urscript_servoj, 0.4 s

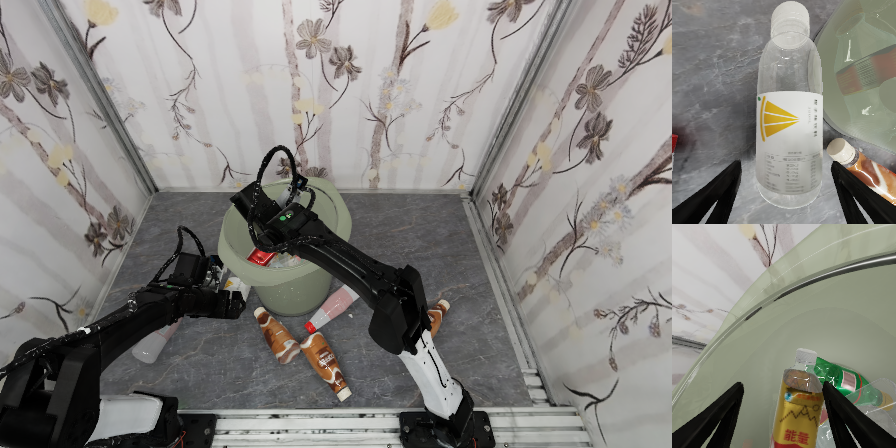R joints 52 127 130 -50 37 65, 429 76 241, 80 4 -60, -27 -87 -42, 77. L joints -10 76 37 -25 11 -7, 280 224 51, 38 -25 -89, -15 -97 21, 89. Camera -128 -40 869, 64 -3 -77, -1 -100 2
servoj([0.9001, 2.2250, 2.2623, -0.8680, 0.6415, 1.1380]) # right
rq_move(38) # right
servoj([-0.1700, 1.3316, 0.6475, -0.4397, 0.1883, -0.1301]) # left
rq_move(4) # left

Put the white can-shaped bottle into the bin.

servoj([0.8925, 2.0314, 2.0479, -0.7162, 0.5825, 0.8234]) # right
rq_move(36) # right
servoj([-0.1977, 1.4284, 0.5928, -0.2459, 0.1616, -0.1544]) # left
rq_move(1) # left
